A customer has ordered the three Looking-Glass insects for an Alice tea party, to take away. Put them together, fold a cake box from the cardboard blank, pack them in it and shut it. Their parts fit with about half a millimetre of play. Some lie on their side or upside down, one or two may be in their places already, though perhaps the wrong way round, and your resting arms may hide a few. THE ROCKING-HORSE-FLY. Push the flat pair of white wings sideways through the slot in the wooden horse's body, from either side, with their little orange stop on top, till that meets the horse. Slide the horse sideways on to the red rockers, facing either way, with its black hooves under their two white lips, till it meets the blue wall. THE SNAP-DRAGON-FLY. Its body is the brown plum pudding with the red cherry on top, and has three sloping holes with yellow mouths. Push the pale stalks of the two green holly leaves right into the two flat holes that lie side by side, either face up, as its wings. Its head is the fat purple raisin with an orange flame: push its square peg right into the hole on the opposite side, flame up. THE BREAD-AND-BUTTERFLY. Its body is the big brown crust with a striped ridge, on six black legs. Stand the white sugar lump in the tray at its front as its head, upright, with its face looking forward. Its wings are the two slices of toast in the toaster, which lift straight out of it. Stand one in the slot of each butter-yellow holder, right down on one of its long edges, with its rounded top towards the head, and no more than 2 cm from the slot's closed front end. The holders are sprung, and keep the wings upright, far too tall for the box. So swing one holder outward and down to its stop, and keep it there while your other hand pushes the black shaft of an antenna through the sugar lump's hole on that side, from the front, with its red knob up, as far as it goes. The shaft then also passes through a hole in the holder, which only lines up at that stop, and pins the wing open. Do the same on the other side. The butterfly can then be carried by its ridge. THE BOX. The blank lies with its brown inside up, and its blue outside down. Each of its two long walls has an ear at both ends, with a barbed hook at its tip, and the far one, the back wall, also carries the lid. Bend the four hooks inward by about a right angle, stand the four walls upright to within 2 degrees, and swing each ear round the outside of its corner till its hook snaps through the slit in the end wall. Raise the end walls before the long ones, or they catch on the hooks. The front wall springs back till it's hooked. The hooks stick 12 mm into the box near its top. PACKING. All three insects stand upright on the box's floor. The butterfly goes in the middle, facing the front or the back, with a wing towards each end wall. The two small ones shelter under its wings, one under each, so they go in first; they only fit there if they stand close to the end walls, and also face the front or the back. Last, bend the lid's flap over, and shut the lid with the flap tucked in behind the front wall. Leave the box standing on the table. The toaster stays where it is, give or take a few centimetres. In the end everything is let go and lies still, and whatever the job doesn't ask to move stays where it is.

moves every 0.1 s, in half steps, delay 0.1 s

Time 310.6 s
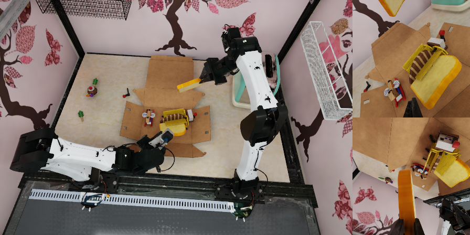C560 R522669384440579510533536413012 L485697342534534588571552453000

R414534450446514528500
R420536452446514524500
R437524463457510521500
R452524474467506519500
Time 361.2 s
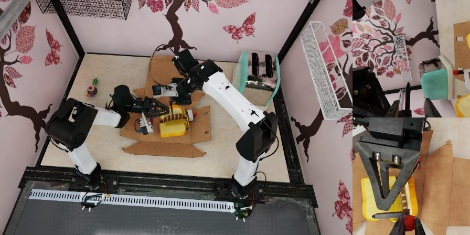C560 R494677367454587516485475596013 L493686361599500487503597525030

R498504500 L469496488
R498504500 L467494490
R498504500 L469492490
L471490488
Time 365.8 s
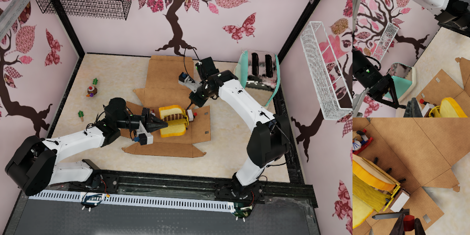C560 R520692379469589534561491579013 L493680340599511497489586450000

R575498534513564513500 L541532511448480522500
R577500532513566513500 L541534507450480522500
R577502530513566513500 L538534505450478522500
R579504530515566515500 L538538505452476522500
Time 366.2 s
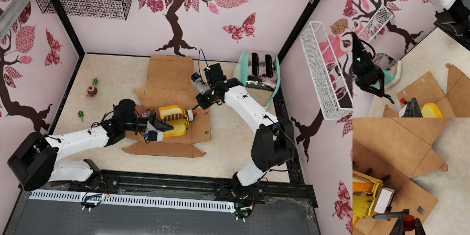C560 R530698381476588541581495558013 L499684339598520500486569429000

R578506528517566515500 L537538505452474524500
R572512527517560513500 L530538522456468523500
R564514527519554513500 L525538536460464525500
R546508529519540509500 L516538553464460525500
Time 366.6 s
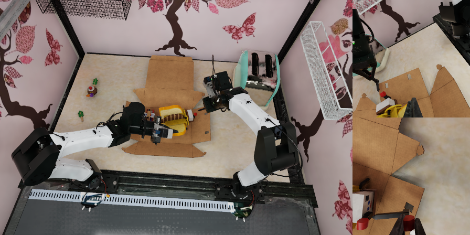C560 R539706381484588545594500534013 L503690339595532505488549414000

R532500528519528507500 L513540559468460526500
R518490529518518503500 L507540560470460526500
R514492527518514501500 L503540562472460526500
R495494518510512499500 L495540573476460528500
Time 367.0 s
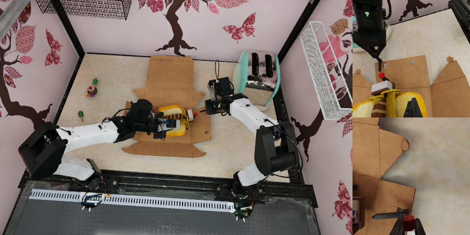C560 R542711382486586549597502525013 L504696347588545515500532405000

R477496512506510498500 L490538579482462529500
R473494512504510498500 L487530573490470525500
R483488515506508498500 L483526563494478525500
R502478522508512497500 L484520553498484520500
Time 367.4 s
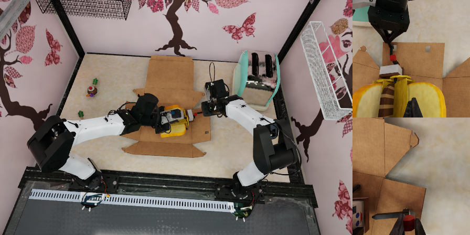C560 R538714380486587547597502524013 L502701356578557524513524404000

R512472525510512499500 L486516549499488518500
R510472523510510499500 L489514543503492516500
R510476521510508497500 L493512537503494516500
R510476521510508497500 L496510532505496514500
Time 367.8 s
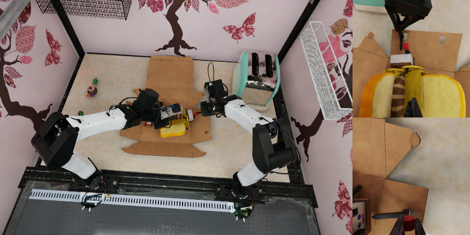C560 R537714381487587548597502523013 L499703362572563528518522404000

R510476521510508497500 L496506530505498512500
R510476521510508497500 L496506530505498512500
R510476521510508497500 L498506530505498512500
R510476521510508497500 L500506530507498510500
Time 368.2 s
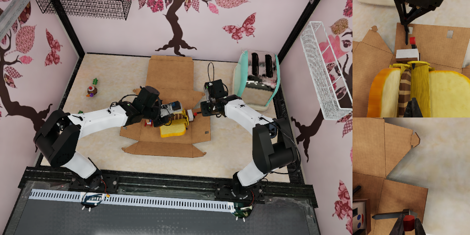C560 R538714381487587548597502522013 L498704365569567529520522404000

R507476519508506499500 L502504524507500508500
R505482514506504500500 L501504518507502508500
R505488508 L505500516506502506500
R504494504 L507498516506502504500
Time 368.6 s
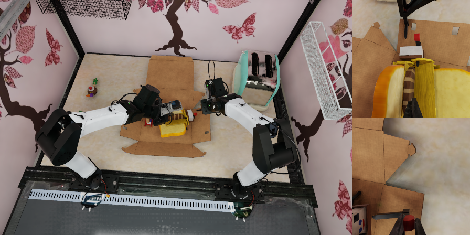C560 R538711383489586551598501521013 L497705367567568530520522405000

R504494504 L507500516506502504500
R504494504 L507498516506502504500
R502494504 L507498514506502504500
R502494504 L507498514506502504500
R504494504 L507498516506502504500
R502494504 L507498514506502504500
R502494504 L509498513506502504500
R502494504 L509498513506502504500
R502496504 L509498513506502504500
R502496502 L504496532506502504500
R504496502 L502496550506502504500
R502496502 L495498563506502502500
